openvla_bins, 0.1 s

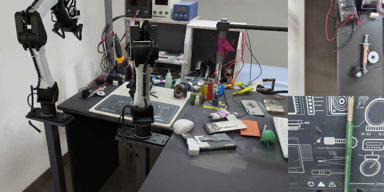R -21 28 1307, -1 90 44, 92 18 -34, 31. L -360 -293 1433, 17 63 75, 92 16 -35, 94. Camera 619, 0 -91 -41

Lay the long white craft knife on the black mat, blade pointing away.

130 122 136 128 128 128 86 128 128 128 128 128 128 255
